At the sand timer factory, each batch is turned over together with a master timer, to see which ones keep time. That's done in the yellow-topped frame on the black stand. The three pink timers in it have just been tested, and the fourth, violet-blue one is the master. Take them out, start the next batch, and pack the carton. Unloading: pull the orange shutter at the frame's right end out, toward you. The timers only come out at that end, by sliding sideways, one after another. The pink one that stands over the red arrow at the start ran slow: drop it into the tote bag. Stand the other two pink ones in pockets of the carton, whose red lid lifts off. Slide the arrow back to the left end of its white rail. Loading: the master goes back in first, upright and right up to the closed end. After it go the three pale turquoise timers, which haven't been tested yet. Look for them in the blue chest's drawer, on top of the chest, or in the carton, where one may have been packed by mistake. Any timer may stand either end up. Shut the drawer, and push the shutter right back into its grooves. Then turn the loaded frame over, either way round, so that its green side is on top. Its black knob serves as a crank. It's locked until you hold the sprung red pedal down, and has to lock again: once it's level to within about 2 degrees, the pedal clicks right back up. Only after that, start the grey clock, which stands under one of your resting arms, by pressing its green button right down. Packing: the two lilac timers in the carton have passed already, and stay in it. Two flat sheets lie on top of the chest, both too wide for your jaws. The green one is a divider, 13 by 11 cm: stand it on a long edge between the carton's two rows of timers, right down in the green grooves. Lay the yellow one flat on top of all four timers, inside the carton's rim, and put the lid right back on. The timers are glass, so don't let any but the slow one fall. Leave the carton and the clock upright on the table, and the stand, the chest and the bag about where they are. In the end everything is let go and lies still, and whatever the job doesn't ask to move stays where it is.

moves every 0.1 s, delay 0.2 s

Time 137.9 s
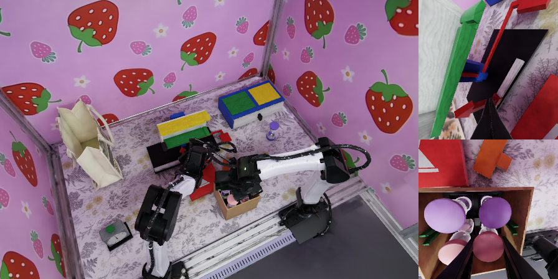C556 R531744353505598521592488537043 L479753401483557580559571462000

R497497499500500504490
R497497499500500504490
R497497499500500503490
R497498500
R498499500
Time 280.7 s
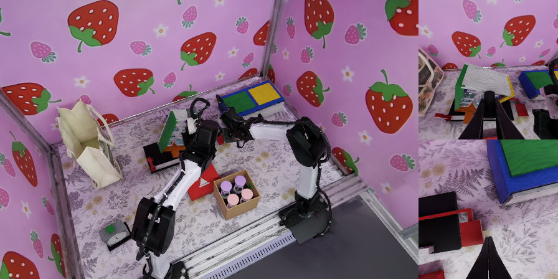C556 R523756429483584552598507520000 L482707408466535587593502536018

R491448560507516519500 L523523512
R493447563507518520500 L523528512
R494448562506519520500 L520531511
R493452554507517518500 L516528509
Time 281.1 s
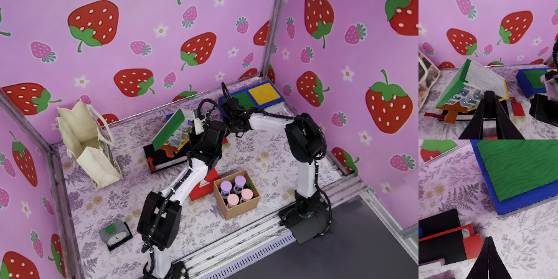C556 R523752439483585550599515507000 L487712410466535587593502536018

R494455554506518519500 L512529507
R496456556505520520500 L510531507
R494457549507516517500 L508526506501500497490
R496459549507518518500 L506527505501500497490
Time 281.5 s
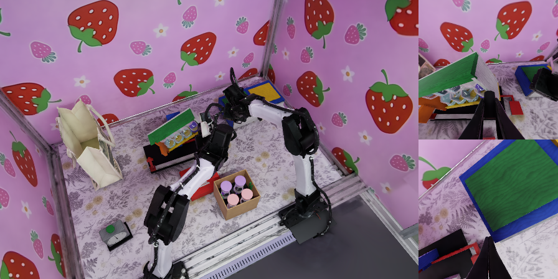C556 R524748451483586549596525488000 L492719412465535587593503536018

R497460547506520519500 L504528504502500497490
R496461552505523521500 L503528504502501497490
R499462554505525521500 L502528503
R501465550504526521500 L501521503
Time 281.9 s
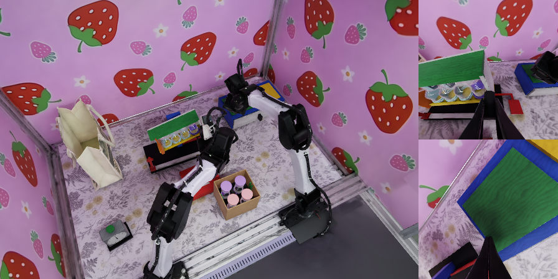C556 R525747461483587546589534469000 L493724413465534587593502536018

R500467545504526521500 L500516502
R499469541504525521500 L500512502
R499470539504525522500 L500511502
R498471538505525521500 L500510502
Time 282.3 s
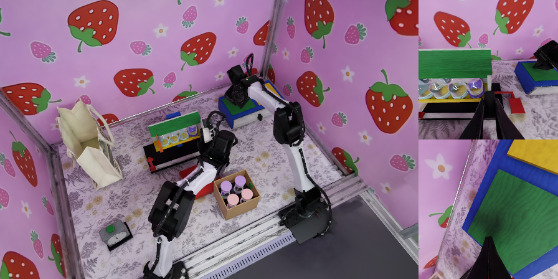C556 R527748471482588544573542446000 L494728413466534588593501536018

R499471538506524521500 L500510502
R498473537507522519500 L500510502
R499477536508520518500 L500508502
R498476531509515514500 L500508502
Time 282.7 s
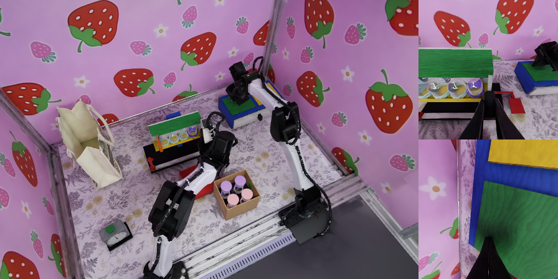C556 R528750477480589542552546428000 L494728413466533588593500536018

R498481528510510509500 L500508502
R497485528511507506500 L500508502
R497488527512504504500 L500508502
R497491527511504504500 L500508502
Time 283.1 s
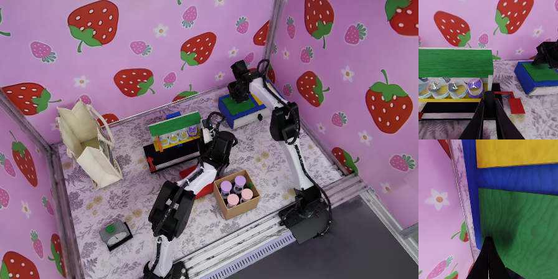C556 R528750479477588542538548421000 L494728413466533588593500536018

R498494526511503503500 L500508502
R498497525510503503500 L500508502
R499500524510502502500 L500508502
R500501523509502502500 L500508502
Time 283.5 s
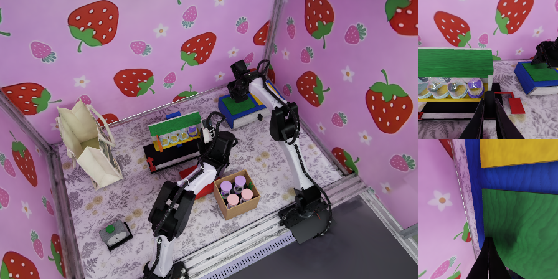C556 R527750481476587544536550421000 L494728413466533588593500536018

R500501521508502501500 L500508502
R501501518507502500500 L500508502
R502501518507502500500 L500508502
R502501518507502500500 L500508502
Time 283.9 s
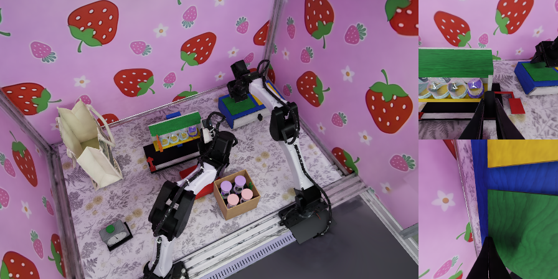C556 R527750482475585546535552422000 L494728413466533588593500536018

R502501518507502500500 L500508502
R502501516506502500500 L500508502
R503497511505502500500 L500508502
R503497508504502499500 L500508502
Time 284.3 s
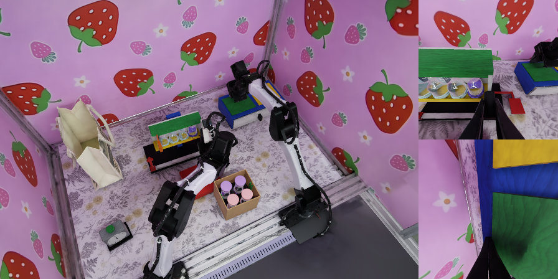C556 R526751484474584548534554423000 L494728413466533588593500536018

R503498507503502499500 L500508502
R503498505 L500508502
R502498504 L500508502
R502497503 L500508502
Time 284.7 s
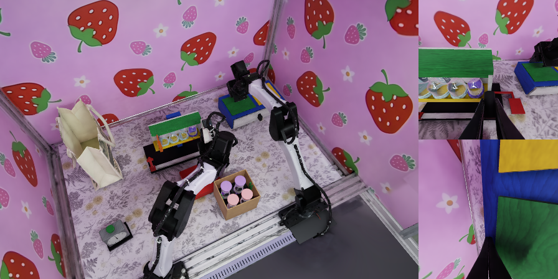C556 R526751486475583550534556424000 L494728413466533588593500536018

R502498502 L500508502
R501498501 L500508502
R501498501 L500508502
R501498501 L500508502
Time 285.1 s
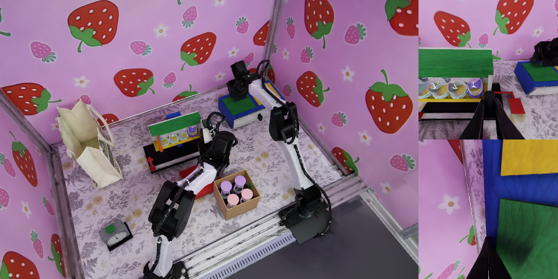C556 R527751487476583551534556425000 L494728413466533588593500536018

R501498501 L500508502
R501498500 L500508502
R500498499 L500508502
R500498499 L500508502
R501498499 L500508502
R500498499 L500508502
R500498499 L500508502
R501500498 L500508502499500499516
R501502498 L500508502499500499516
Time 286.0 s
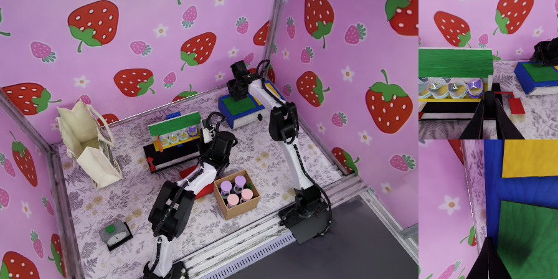C556 R527751487476582551533557425000 L494728413466533588593500536018

R506504488496500499500 L500508501498500500513
R511506477492500497500 L500504497
R514506471489500496500 L504498482498498500500
R517506465487500494500 L507495467497497500500
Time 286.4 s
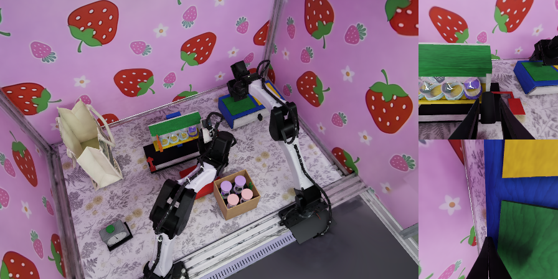C556 R527751487476582552533558425000 L494731414467534588594499535032

R516506463486499494500 L506493462496496500500
R516507461485499494500 L507490455496498497500
R515507461485499494500 L503489453496499493500
R515507459484499494500 L501496449493500492500
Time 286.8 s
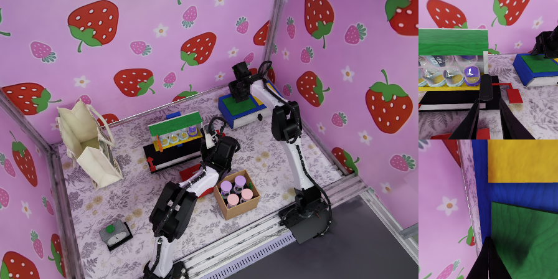C556 R529751484477583550533555424000 L497733408469538587594499534032

R513507461485498494500 L501498458494500493500
R513507460485498494500 L499502458491501492492
R513507460485498494500 L495506455489501491492
R513506458484498494500 L491508449487501490484
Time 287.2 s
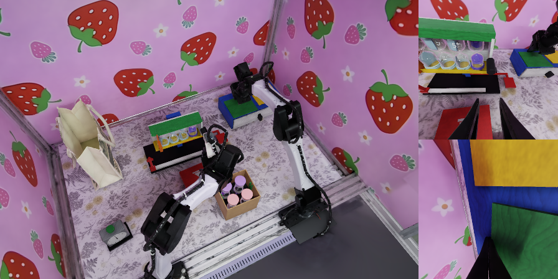C556 R531751481479586547534552421000 L499732395473544586594493533031

R512506461485498494500 L493504456489501492484
R510506465487498495500 L487502457488500492487
R508505468488498496500 L482503456486499492490
R506505471489498496500 L475503451483498492493
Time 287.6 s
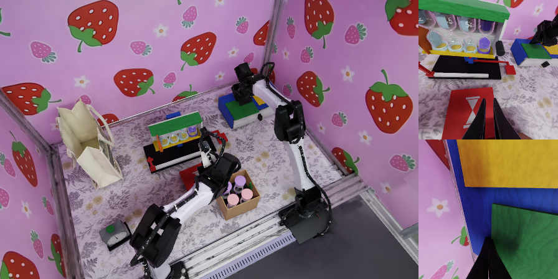C556 R533751478481588544534548419000 L497733383479555581593486533010

R505505473490498496500 L479502459486498494500
R505505473490498496500 L473502462486496495500
R505505473490498496500 L468504461484495496500
R505505473490498496500 L461503457483495496500
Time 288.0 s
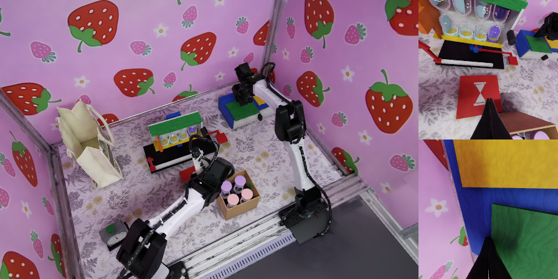C556 R534751477481588544534548419000 L493732373485565575592481535000

R505505473490498496500 L469500464486496497500
R505505474490498496500 L468500464486496498500
R504505478491498497500 L466502464485495498500
R503505483493498498500 L459499462484493497500
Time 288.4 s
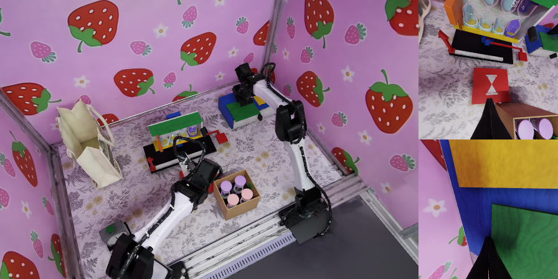C556 R534751475482589542535546418000 L484731365486574566588479542000

R502504487494499499500 L469497469488495498500
R498497496496499499500 L469496469489495498500
R495489504496499500500 L467496470488494498500
R491482513 L459493469488492498500
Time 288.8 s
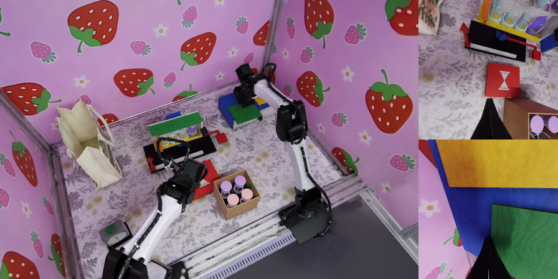C556 R536751472484591537536541416000 L474731358485581557584480550000

R485471526509499505500 L456490468488491498500
R483460531517499509500 L458490468488492499500
R481450538524499512500 L459491468488492499500
R481449539525499512500 L473494473490496500500
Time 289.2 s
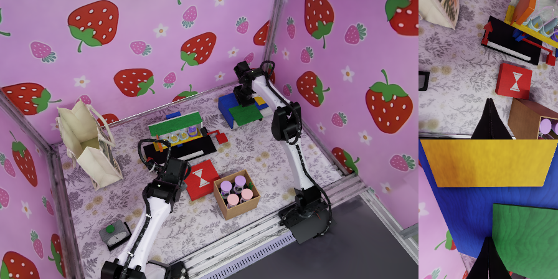C556 R537751470488595527538530412000 L461730353483587547576482562000

R482444534529500513540 L474495473491495500500
R484437530534501515540 L470495473492493500500
R486433525536502515540 L461493471492490500500
R484437530533502514522 L472492476493493501500
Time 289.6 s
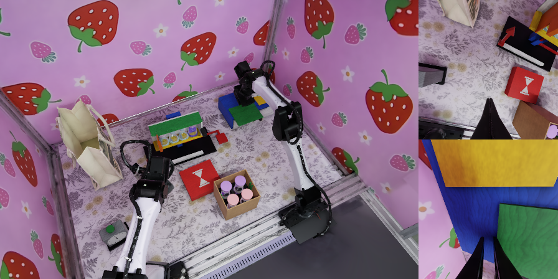C556 R536750471486593533537536414027 L451729348480591538569486570000

R478439541532502514514 L488493482495499501500
R478442543528501513500 L500494486496503501500
R482440533530503513500 L487496482495497501500
R485435524534504514500 L473497476494492501500
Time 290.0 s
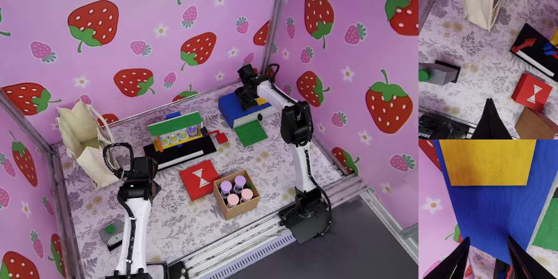C556 R537747468484590541535544417060 L442728344478592532562488577000

R487428518538505515500 L461497472493487501500
R484427525535504514500 L474497477494492501500
R481429535532503514500 L490496484496498501500
R480433541529503514500 L501496489496502501500
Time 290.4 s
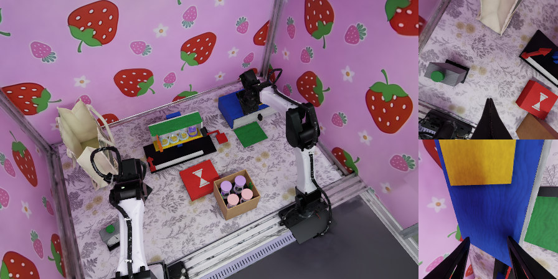C556 R539746463484586548533551421060 L433729340475593526553490584000

R483439536526502513500 L503496490497502501500
R484441533524502512500 L503496490497502501500
R487438523528503513500 L489499483496496501500
R490435513531504514500 L475501477496490502500
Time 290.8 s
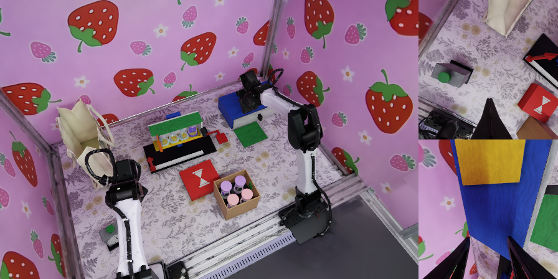C556 R538743466482582555531557424060 L431729339474593525552491585000

R493439504532504514500 L465503474496485502500
R494446501532505514500 L465508471496483502500
R496452501532506514500 L468513469495483502500
R498455500531506513500 L470517468495484502500
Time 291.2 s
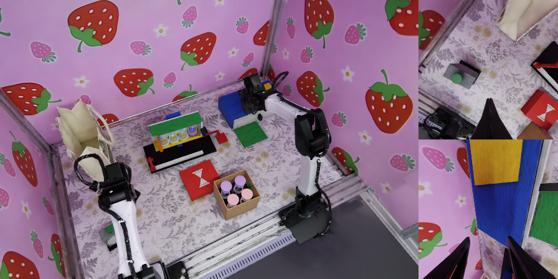C556 R539736462480573566526569432060 L423729334472594520542493591000

R501455496533507514500 L473518468495485502500
R504454491534508516500 L475518469496485503500
R501454496531507515500 L483513476497490503500
R502456496531507516500 L490507485498494503500
